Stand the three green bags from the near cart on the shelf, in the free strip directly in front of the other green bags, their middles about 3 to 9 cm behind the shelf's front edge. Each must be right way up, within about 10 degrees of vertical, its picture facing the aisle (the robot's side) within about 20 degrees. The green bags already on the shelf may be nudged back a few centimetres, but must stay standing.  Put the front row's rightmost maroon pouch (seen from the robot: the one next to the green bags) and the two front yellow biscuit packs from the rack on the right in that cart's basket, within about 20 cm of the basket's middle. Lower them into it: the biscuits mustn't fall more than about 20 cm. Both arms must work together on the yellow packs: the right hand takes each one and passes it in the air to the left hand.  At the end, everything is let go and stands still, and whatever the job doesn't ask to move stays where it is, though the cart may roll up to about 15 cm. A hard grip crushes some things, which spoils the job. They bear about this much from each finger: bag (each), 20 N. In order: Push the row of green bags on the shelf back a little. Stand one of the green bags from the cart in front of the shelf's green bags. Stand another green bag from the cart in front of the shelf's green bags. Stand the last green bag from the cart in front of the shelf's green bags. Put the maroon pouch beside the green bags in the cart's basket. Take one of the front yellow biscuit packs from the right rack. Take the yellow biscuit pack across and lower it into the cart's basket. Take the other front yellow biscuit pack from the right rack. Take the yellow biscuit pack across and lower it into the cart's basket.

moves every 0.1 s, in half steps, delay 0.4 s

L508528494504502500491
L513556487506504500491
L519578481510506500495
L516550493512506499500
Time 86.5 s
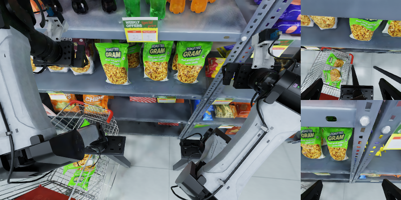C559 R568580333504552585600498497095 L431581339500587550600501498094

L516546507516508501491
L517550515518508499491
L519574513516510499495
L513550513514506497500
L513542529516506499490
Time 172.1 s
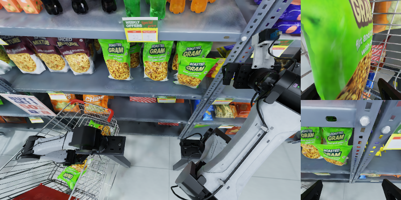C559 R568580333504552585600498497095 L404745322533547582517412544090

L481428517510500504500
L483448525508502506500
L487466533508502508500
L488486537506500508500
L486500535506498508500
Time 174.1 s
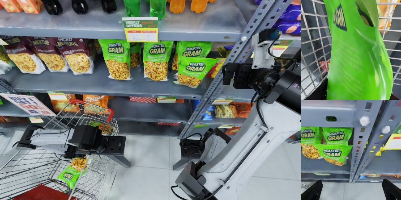C559 R568580333504552585600498497095 L406731332532532589509405530072

L502508498496506504493
L502506498496504504493
L502506500498504504493
L502504500498504502493
L502502500498502500493
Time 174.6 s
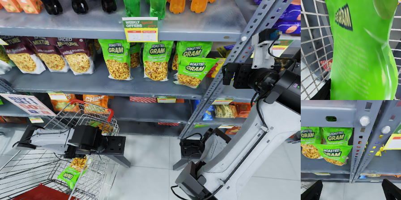C559 R568580333504552585600498497095 L406732332533533589510406531061

L502500500498502500493
L502498502500500498493
L502496502500500498507
L502494502
L502494502
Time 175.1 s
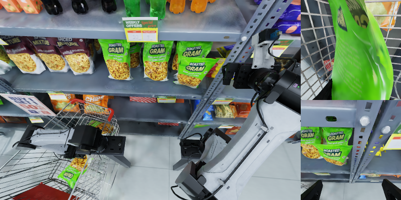C559 R568580333504552585600498497095 L406733332533535588513406532056

L502494502
L502494502
L502494502
L502494502
L502494502
L502494502
L502494502
L502494502
L500494498
L498494492
L495494488
L493494484
L493494482
L493494482
L495492486504496494507
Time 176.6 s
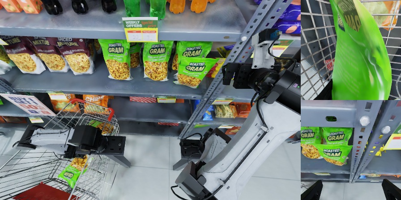C559 R568580333504552585600498497095 L406733332534536587514407533054

L500492490504494494500
L504490494504494494500
L504490496504494492500
L504490496504494492500
L502490496504494492500
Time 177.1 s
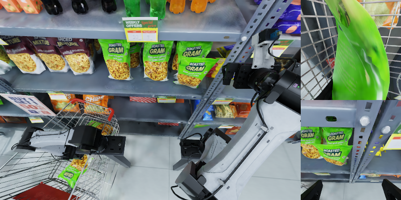C559 R568580333504552585600498497095 L405734330535537586516407533053

L500492496502494494500
L498494498502494496500
L496496500
L498496502
L498496502
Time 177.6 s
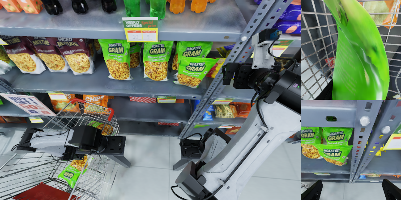C559 R568580333504552585600498497095 L405733329536536586515407533053

L498496502
L498498502
hold
hold
L500500502500500500506
hold
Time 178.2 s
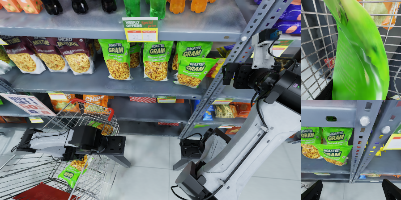C559 R568580333504552585600498497095 L405733329535535587513406533053

hold
hold
hold
hold
hold
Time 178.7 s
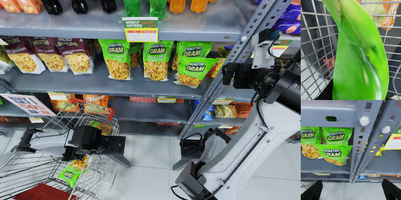C559 R568580333504552585600498497095 L405733329534535587512406532052

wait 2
L496490498
L494478496
L492468494
L480460495
L478444495500502506500
L478434495500502506500
L480424495500502506500
L480422495498502506500
L482446495498502506500
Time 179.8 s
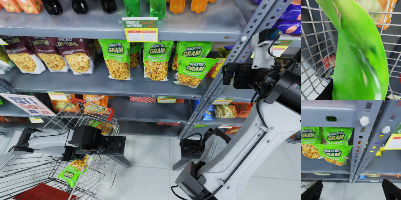C559 R568580333504552585600498497095 L407729329534534588510406532052

L484470495498502506500
L486492495
L490496494
L490496496
L490496496
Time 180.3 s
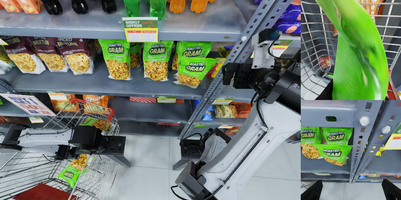C559 R568580333504552585600498497095 L405716329534534588510406532052

L490496496
L492496496
L494496496
hold
hold
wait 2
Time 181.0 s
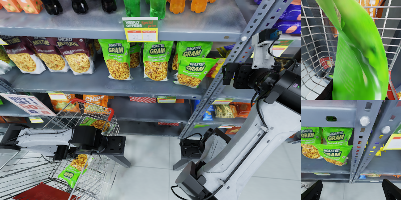C559 R568580333504552585600498497095 L404715328533535588512406532052

hold
hold
L490472496
L478444493502502502500
L467412469511506514500
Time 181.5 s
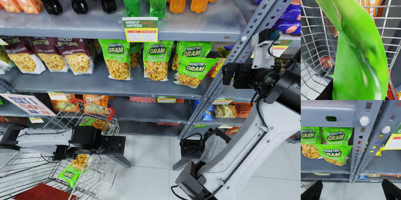C559 R568580333504552585600498497095 L404715328534535587513406533052

L460396450517508523500
L469382439523512531500
L483370443529518533500
L496358460531522533500
L505348474531522531500
L514342493531522529500
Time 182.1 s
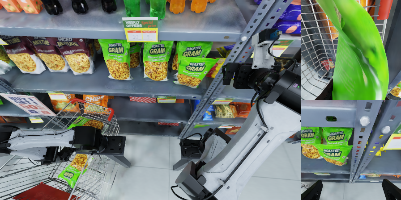C559 R568580333504552585600498497095 L396703322531535589522407529052

L518338507529520525500
L527344525525518523500
L532348537523516521500
L545358556521516519500
L553366568519514515500
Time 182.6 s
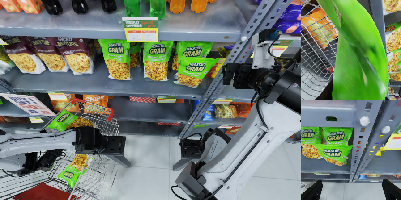C559 R568580333504552585600498497095 L392677315531528591547412511052

L563382573517512513500
L571392575515510511500
L569416563514508507500
L562434553512506505500
L556446546512504501500
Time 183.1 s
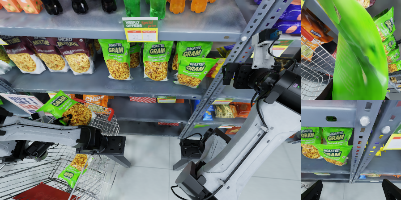C559 R568580333504552585600498497095 L399652322538524589561421496052

L538462534508500500500
L541464530508502500500
L547466528510504500500
L563462531512508501500
L545470524510504500500
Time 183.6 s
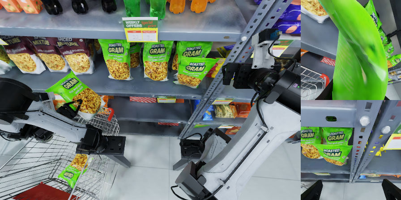C559 R568580333504552585600498497095 L415635333546521586567428483052

L543468520512504501500
L549466518514508501506
L567460519516514503500
L549468514514508501500
L545466512516510503500
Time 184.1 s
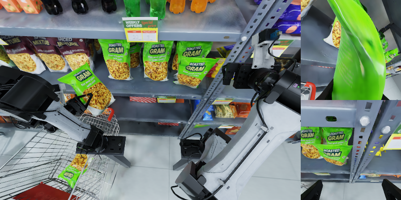C559 R568580333504552585600498497095 L428628338553519583568432472051

L549464512518514505500
L544466510518516505500
L544466508520520509500
L540468510520522509500
L545472514525530517500
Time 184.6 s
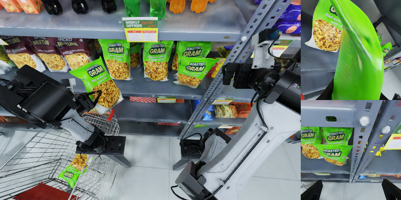C559 R568580333504552585600498497095 L441623339561516577567438459050

L541474518529532521500
L533490529531532521500
L532500535531532521500
L538510540535534518500
L546516546537536516500
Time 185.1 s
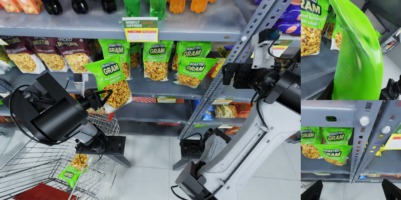C559 R568580333504552585600498497095 L454618337576516563561448440050

L556516550537538510500
L564510553538538504500
L567494559542538498500
L573480563546538494500
L553470558542528492500
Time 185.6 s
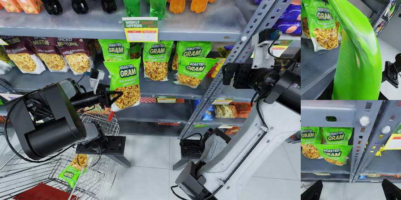C559 R568580333504552585600498497095 L466622338589519541545461420050

L561462557546530490506
L567458557548532488500
L560456551545530486500
L550460554547524486500
L540458554550520488500
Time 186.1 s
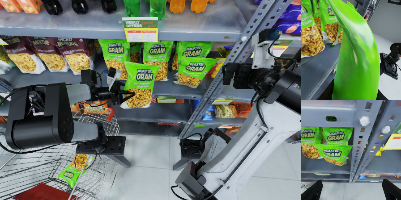C559 R568580333504552585600498497095 L479626342596517521526467409049

L534458553550518488500
L530454549550516490500
L526458541548514490500
L523462533544514490500
L521466531540512490500
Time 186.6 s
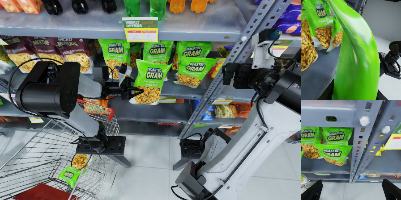C559 R568580333504552585600498497095 L489629348599512509512471405049

L521466529538512490500
L521466529540512490500
L521464527540512492500
L517464523538510492500
L513464519536508492500
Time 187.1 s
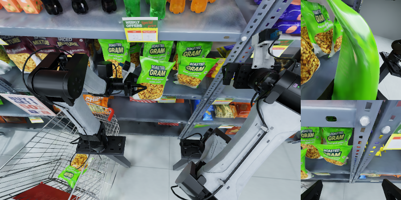C559 R568580333504552585600498497095 L492629352599510505508477403049

L509468516532508493500
L509470514532508493500
L509470514530506495500
L509470516530506495500
L509472514530506495500
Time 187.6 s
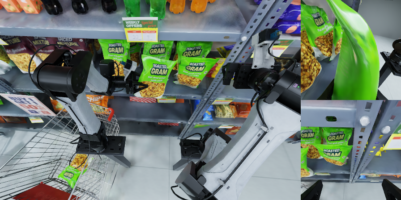C559 R568580333504552585600498497095 L494628354600508503505481402049

L506476510528504495500
L502482506524502497500
L500484504520500497500
L500486504516500497500
L500488504514500499500
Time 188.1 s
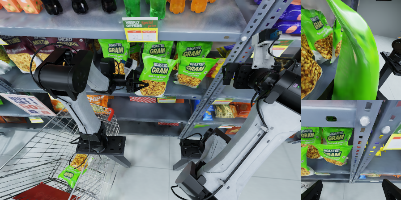C559 R568580333504552585600498497095 L495627356600507501502485401048

L500494502508498500500
hold
hold
hold
hold
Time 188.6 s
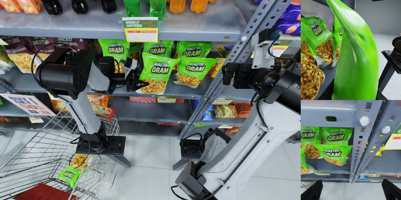C559 R568580333504552585600498497095 L495625356600505500501493400048

hold
L513496527498486500500
L526492553498476498500
L539494564500472498500
L541500570498472496500
L541500564502476496500
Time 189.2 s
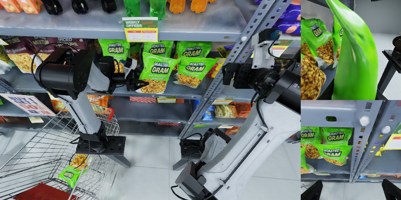C559 R568580333504552585600498497095 L495625356600505500500495400048

L539504556504482496500
L532512545502486496500
L528518537502488496500
L515522529502490496500
L503522522504490498500
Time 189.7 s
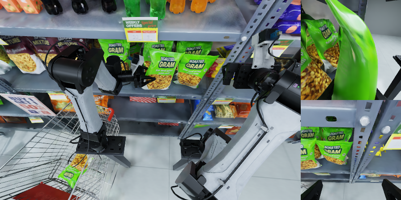C559 R568580333504552585600498497095 L502625363599505510510494401048

L491516518506492498500
L483516517504492498500
L481520515502494500500
L479524513500492500500
L478526511500494500500
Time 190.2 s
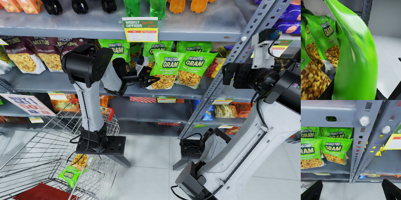C559 R568580333504552585600498497095 L507629366599503512512493401048

L480530509498494500500
L480532507496494502500
L480532507496494502500
L484528507496494502500
L486526505496494502500
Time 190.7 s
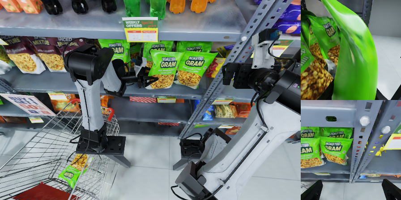C559 R568580333504552585600498497095 L505630367599502513513496401048

L488524505494494502500
L490524504494494502500
L490522506494494502500
L490522506494494502500
L492520506494494502500
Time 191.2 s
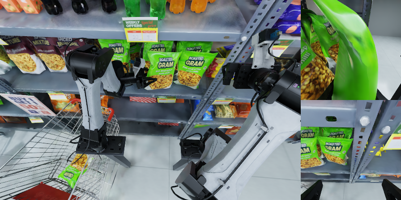C559 R568580333504552585600498497095 L504631367599501513513497401048

L496516504496496502500
L498512500
L500508500
hold
hold
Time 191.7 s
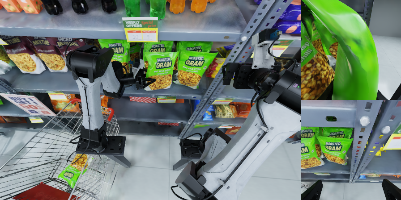C559 R568580333504552585600498497095 L503633368599502514514496401048

hold
hold
hold
hold
hold
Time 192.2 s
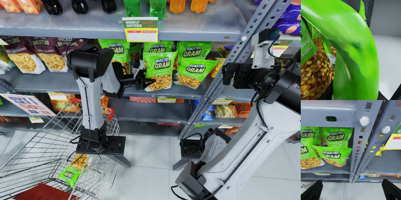C559 R568580333504552585600498497095 L503634368599502515515495401048

hold
L502500500498500500524
L500500500498500500524
L500498500500500500514
hold
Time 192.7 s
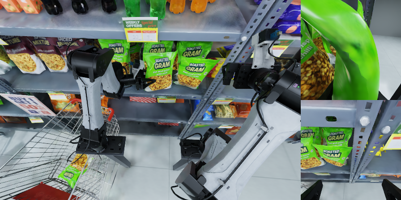C559 R568580333504552585600498497095 L502634368599502515515495401048

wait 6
L474498493
L447498486500500502500
L425496479500498506500
L419488472504502508500
L426476457507498512500
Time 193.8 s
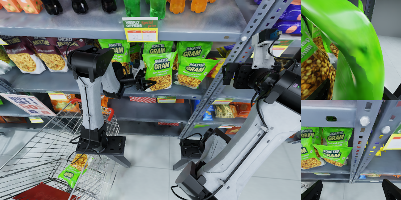C559 R568580333504552585600498497095 L502634368599503515515494401071

L431478445503492518500
L449488444499492516500
L446500448489484515500
L436516449478476511500
L442520457476478507500
